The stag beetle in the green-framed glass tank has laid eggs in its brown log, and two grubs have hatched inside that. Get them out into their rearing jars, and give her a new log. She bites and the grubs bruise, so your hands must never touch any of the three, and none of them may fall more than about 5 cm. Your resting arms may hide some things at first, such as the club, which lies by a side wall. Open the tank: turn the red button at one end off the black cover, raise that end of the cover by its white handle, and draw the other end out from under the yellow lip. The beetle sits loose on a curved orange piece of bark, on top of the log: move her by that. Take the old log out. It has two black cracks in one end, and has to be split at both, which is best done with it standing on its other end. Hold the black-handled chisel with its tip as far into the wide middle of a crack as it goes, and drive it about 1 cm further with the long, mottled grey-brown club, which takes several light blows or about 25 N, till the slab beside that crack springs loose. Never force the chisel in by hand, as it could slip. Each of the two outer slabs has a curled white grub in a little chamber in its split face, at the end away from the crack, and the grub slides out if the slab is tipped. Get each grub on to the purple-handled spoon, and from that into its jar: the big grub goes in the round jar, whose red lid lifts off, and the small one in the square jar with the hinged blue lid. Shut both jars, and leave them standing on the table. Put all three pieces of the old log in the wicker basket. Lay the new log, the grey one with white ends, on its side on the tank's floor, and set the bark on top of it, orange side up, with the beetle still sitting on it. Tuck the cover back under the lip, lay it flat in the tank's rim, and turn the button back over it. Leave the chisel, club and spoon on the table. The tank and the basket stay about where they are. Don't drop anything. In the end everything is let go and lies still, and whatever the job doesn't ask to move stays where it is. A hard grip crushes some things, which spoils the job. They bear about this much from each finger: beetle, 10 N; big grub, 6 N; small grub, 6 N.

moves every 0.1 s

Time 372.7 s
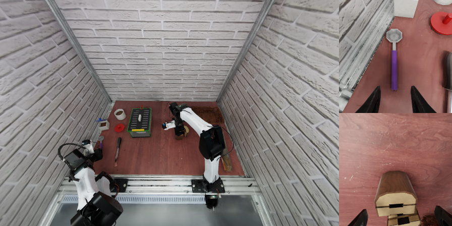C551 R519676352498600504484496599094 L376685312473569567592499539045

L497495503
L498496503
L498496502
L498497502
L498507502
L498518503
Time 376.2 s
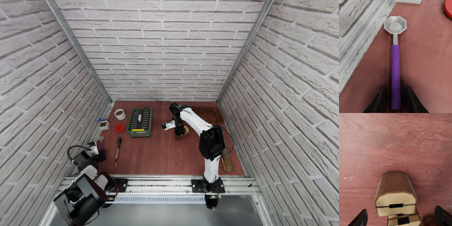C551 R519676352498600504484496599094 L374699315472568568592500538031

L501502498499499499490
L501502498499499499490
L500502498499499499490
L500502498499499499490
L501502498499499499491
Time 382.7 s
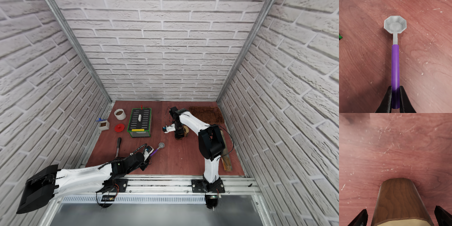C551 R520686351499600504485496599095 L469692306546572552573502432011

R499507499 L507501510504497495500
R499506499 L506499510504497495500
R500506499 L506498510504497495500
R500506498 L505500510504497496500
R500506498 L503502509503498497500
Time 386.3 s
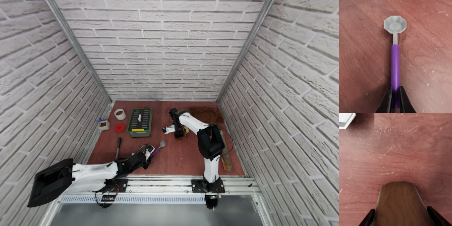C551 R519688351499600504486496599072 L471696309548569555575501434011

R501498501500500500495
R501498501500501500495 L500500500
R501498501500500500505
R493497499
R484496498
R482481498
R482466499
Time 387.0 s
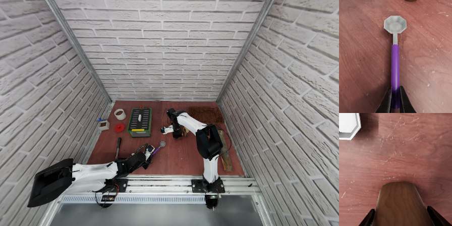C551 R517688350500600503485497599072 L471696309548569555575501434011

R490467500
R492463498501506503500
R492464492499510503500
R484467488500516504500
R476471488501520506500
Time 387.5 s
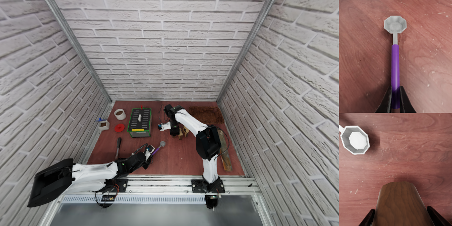C551 R511678349499600503494496600072 L471696309548569555575501434011

R474480486501523507500
R473480487501524508500
R472479490503525509500
R472478492504526510500
R470477493505526511500
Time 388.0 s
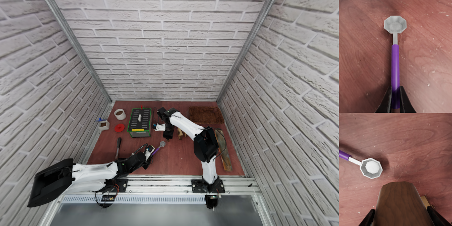C551 R502677342497600502520499598072 L471696309548569555575501434011

R469476494505527511500
R469475494505527511500
R470474494506527512500
R477474499506520511500
R478473501506518511500
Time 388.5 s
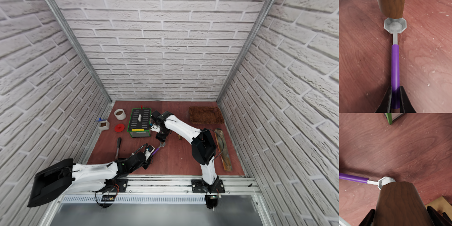C551 R493677337494600504546500589072 L471696309548569555575501434011

R480474502506517510500
R480474502506516510500
R481474503507512509500
R485477505507510509500
R487480507508508509500
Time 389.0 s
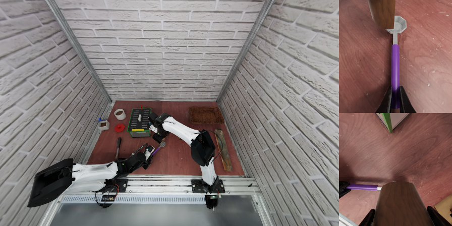C551 R488677335492600505559501581072 L471696309548569555575501434011

R489482508508507509500
R490485506507506508500
R491487504507506508500
R492486505507505507500
R493483505507503507500
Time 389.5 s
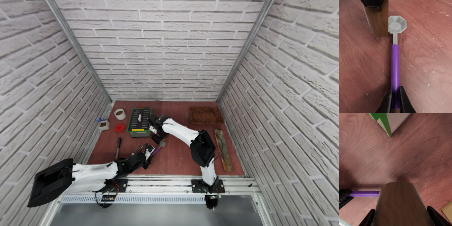C551 R487679334490599507564501577072 L471696309548569555575501434011

R493480507507502507500
R494479507507501506500
R496479507507501506500
R496479506506501505500
R496479506506500505500
R496479506506500505500
R496479506506500505500
R496479506506500505500
R496479506506500505500
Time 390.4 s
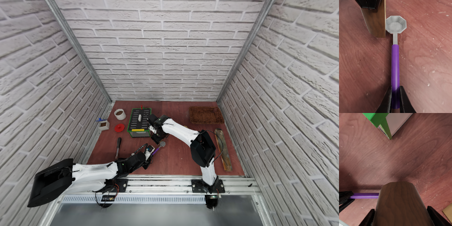C551 R486679334489599508565502576072 L471696309548569555575501434011

R496479506506500505500
R496481506506500505500
R496485505505500504500
R497492504503500503500
R497499503
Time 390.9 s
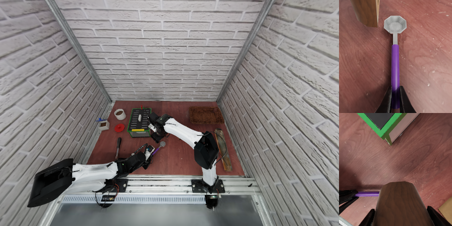C551 R486674335485598512565501576072 L471696309548569555575501434011

R498500502
R498500502
R498500502
R498500502
R498500502
R498500502
R498500502
R498500502
R499500502
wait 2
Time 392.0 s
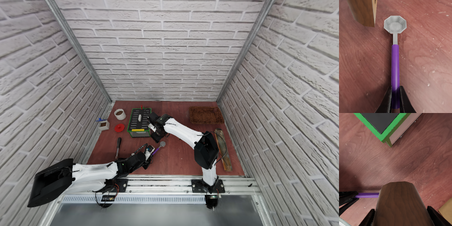C551 R485674336484598513565501576072 L471696309548569555575501434011

hold
R501505500501500501500
R502510500502500502500
R503513498504500504500
R504512498505500505500
R502507499507500508500
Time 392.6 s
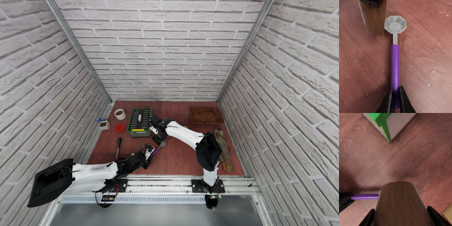C551 R487678334482597514565501576072 L471696309548569555575501434011

R499502502509500511500
R499500502510500512500
R498499503510500511500
R497498504510500511500
R497498505509500511500
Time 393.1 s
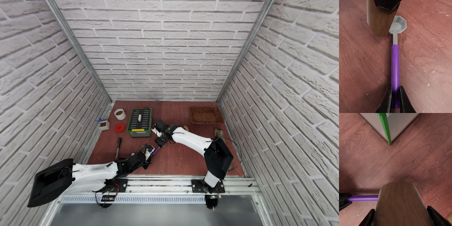C551 R489679333471593524565500576072 L471696309548569555575501434011

R498499504509500510500
R498498504509500510500
R497498504509500510500
R497498504509500511500
R497498504509500511500
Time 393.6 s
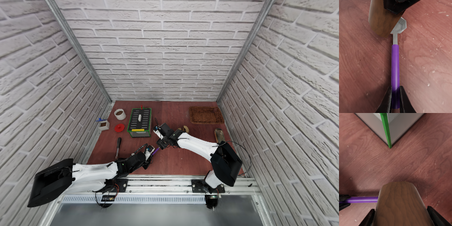C551 R490680332463588531565500576072 L471696309548569555575501434011

R497498504509500511500
R497497504509500511500
R497496504509500511500
R496495505507500509500
R494494506505499507500
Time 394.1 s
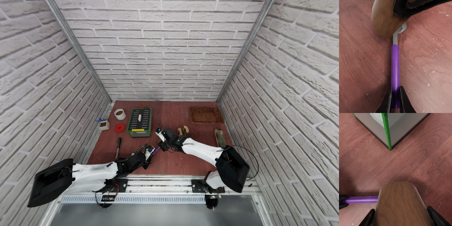C551 R491681331456581538565500576072 L471696309548569555575501434011

R493494507504499505500
R495497505502499504500
R496499503502499503500
R497499502501499503500
R497499502
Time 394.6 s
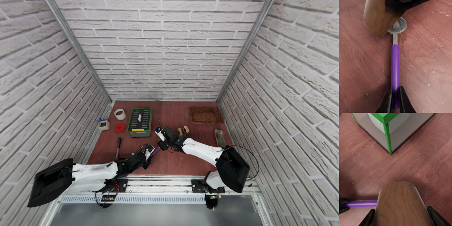C551 R490680331454579540565500576072 L471696309548569555575501434011

R498500502
R498500502
R498500502
R498500502
R498500502
R498500501
R498500501
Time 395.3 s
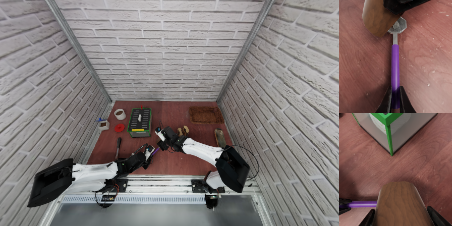C551 R490680331453579540564500576072 L471696309548569555575501434011

R499500501
R500500502
hold
hold
R498489503496500495500
R496477505492500490500
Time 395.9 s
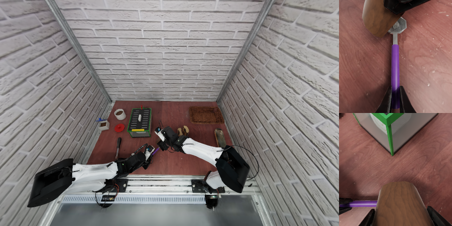C551 R489678332453580538564501577072 L471696309548569555575501434011

R494465507489500486500
R495466506486500483500
R515477504484503481500
R532486504482506479500
R547494506485509482500
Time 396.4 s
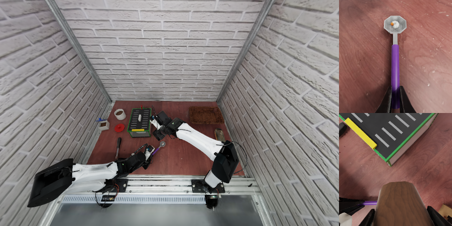C551 R486659339462587532567501574072 L471696309548569555575501434011

R551497510489511487500
R551500510492511490500
R537500506494508493500
R533492509497507496500
R533485513499508498500
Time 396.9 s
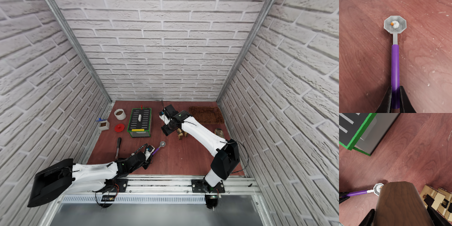C551 R502659345474592529576501565072 L471696309548569555575501434011

R538481517500509499500
R531482513500507499500
R530485511500507499500
R531488512500507499500
R536489515499509500500
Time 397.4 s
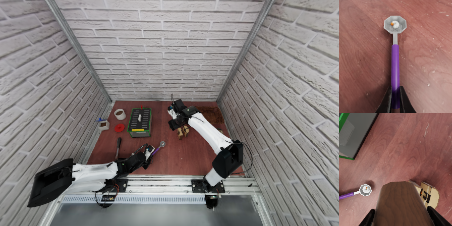C551 R515656352478592533584500555072 L471696309548569555575501434011

R530489513500508500500
R529490513500507500500
R530494514500507500500
R535495517500509500500
R529496514500508500500
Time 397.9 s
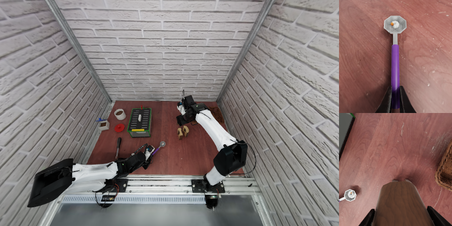C551 R529654359483592536590500543072 L471696309548569555575501434011

R528497515500507500500
R528499518500507500500
R533500522500509500500
R527502519500507499500
R526506520499507499500
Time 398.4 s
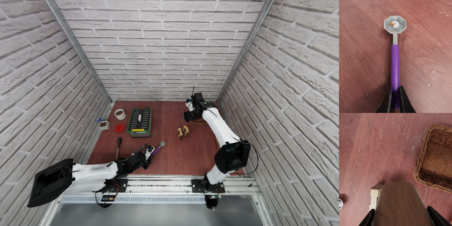C551 R541653365487591540595500532072 L471696309548569555575501434011

R528507521499508499500
R534506526499510500500
R529505521499508500500
R528505521499508500500
R528505521499508500500
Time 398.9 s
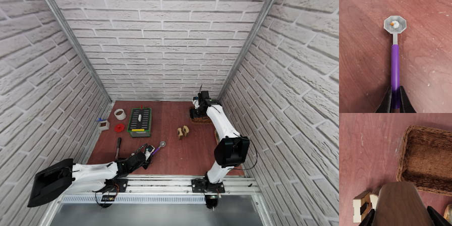C551 R553655372492591541598500521072 L471696309548569555575501434011

R534505524500509500500
R528506519499508500500
R529507519499508500500
R529506521499508500500
R535507525499510500500
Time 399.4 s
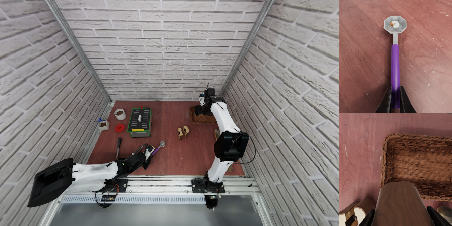C551 R565655381497590543600499509072 L471696309548569555575501434011

R530508518498509500500
R530509517498509501500
R530509518498510501500
R536508522498512501500
R530509516497510501500
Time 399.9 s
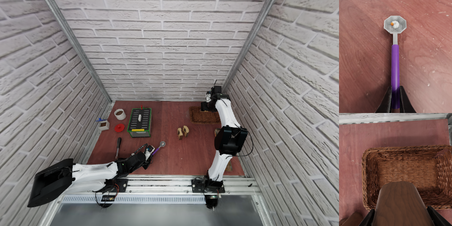C551 R579656389501589546600500498072 L471696309548569555575501434011

R530512513496511501500
R531513513496511501500
R537512518496513501500
R532512513496511501500
R531520511494511501500
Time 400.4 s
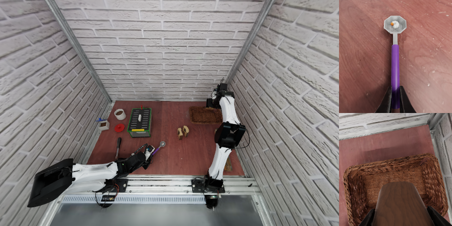C551 R591657397506588547599500486072 L471696309548569555575501434011

R530526509492511501500
R529526512493510501500
R522540507490508502500
R512549498487506503500
R505547495487504503500
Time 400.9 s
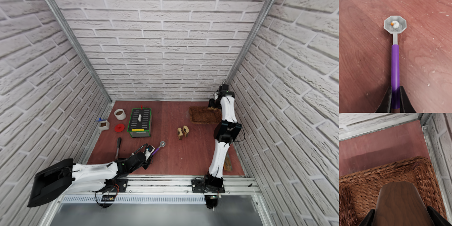C551 R599666402509591541598501478072 L471696309548569555575501434011

R502543496488503503500
R502536497490503502500
R502531497492502501500
R501529496492502501500
R501524495493502501500
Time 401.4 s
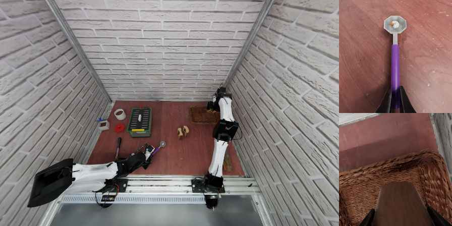C551 R599674403507593536597501478072 L471696309548569555575501434011

R501526496493502501500
R501525495493502501500
R501525496493502501500
R501525496493502501500
R501525496493502501500
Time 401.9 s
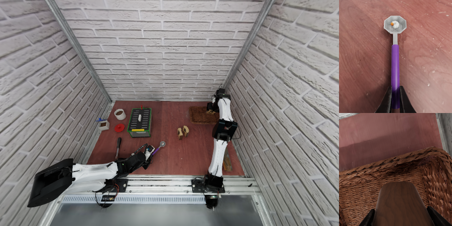C551 R599678403507594534597501478072 L471696309548569555575501434011

R501523495493502501500
R501519494494502501500
R501515494495502500500
R501514494495502500500
R501514494495502500500
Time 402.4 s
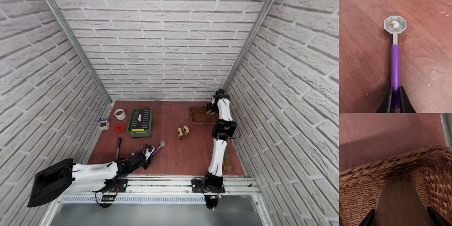C551 R599681403506595532597501478072 L471696309548569555575501434011

R501513494495502500500
R501513494495502501500
R501513494495502501500
R500513494495502501500
R501513494495502500500
R501513494495502500500
R501513494495502500500
R501513494495502500500
R501513494495502501500
R500513494495502501500
R500515495495502501500
R500517495496502501500
R500518496496502500500
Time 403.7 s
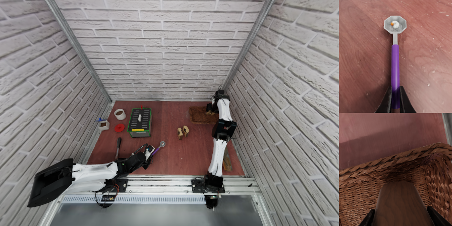C551 R599682403506595531597501477072 L471696309548569555575501434011

R500520496496501500500
R501513497
R501509498
R500507498
R500507498
R500507498
R500507498
R500507498
R500507497
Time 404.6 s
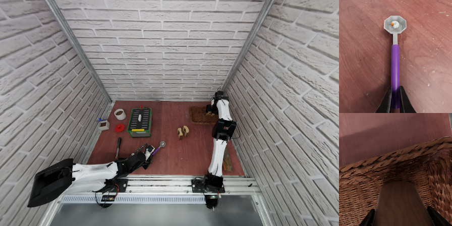C551 R599685402506595529597501477072 L471696309548569555575501434011

R500507498
R500507497
R500507498
R500507498
R500506498
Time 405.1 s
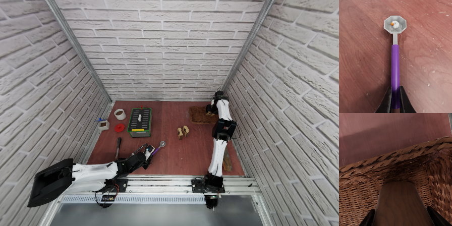C551 R599685402506595530597501477072 L471696309548569555575501434011

R500503499499501500523 L498486497
R500500500500500500523 L496472494
R500501500500500500515 L495458493
R499501498 L495452494501499499500
R499501497 L492472494
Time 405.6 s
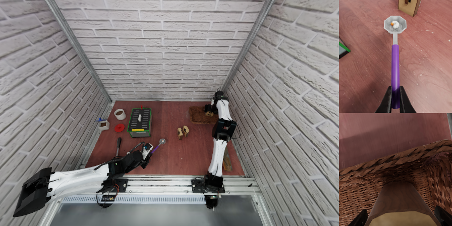C551 R599685403507595530597501476094 L471682308552564557575499434011

R498482494501500500500 L487476493498499505500
R497462492503500499500 L484472492497501506500
R496445488505501499500 L485454492498502504500
R495429486508501498500 L486443493499503502500
R484435480506506500500 L481453495498502503500
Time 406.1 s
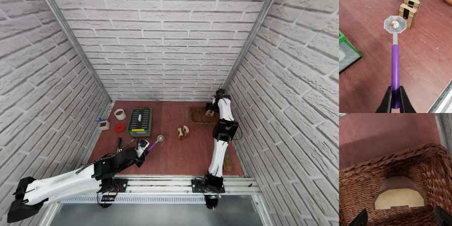C551 R599675401508593535597501475094 L468664307552563557574499433011

R473451473502511503500 L474466498497500506500
R469474472498513504500 L473479500496499507500
R463491471494515506500 L470485504496497506500
R461498471493518507500 L468487510497494504500
R466497471494519506500 L468488511498493502500
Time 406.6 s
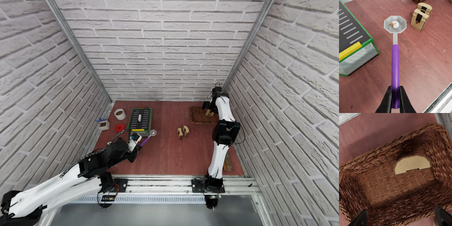C551 R588668394509594532593504463094 L458656310545566559579500439011

R466492469495520506500 L469489513499492501500
R465488469496521506500 L469490515499492500500
R468487470497520505500 L471491516499492500500
R466489469496520506500 L472490516500491499500
R466492468495521506500 L473490516500491499500
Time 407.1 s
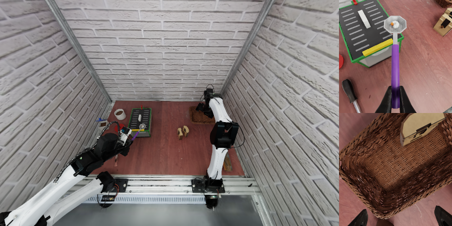C551 R574668385508597525582508444094 L443654318533567566589501455011

R468493469494520505500 L475491515500492499500
R467494467494520505500 L474491515501491499500
R466494466493521506500 L475492514501490499500
R469493466494520505500 L478492513501490499500
R468492466494521505500 L478492512501489499500
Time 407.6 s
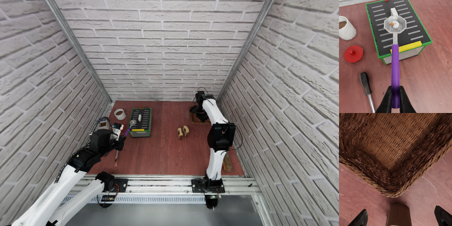C551 R559669375505598516565509425094 L430654325518568571597501475011

R466493464493521506500 L478492512502488499500
R467493466493520506500 L478490512503488499500
R466494465493520507500 L477490512503486499500
R465494463492521507500 L475491512503484499500
R467494464492520506500 L477490512504484499500
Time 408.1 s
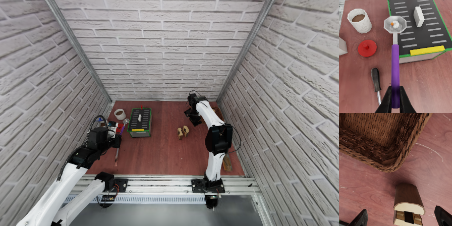C551 R545669366501599510547509412094 L420655327505570571600501491011

R471503468493518505500 L472491513504482499500
R477514471494516505500 L468491514505479499500
R487517478495512503500 L463495515504476499500
R493512488498508502500 L462498515504475499500
R496503495500504502500 L459503515504475499500
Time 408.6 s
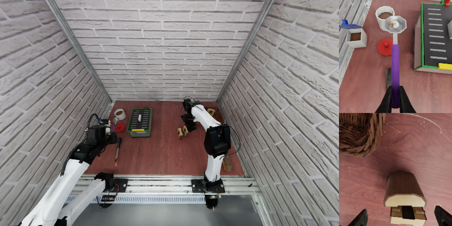C551 R538676359499600505533505406094 L408656331486569571598502518011

R497500496 L457508515504476500500
R498496494 L470506511504483500500
R499495493 L473511510504485500500
R500495491 L475512511504487500500
R500495491 L473512511504487500500
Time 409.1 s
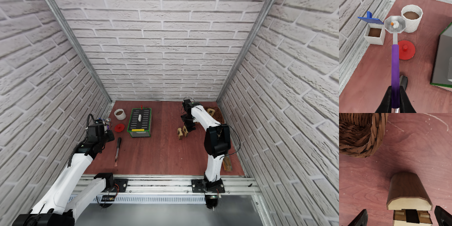C551 R537678360498600506531507405094 L396663335471570565592502539011

R500494490 L477512510503489500500
R500494491 L482510509504491500500
R500494490 L485508508504492500500
R500494490 L487507506504492501500
R500494490 L490504505504494501500
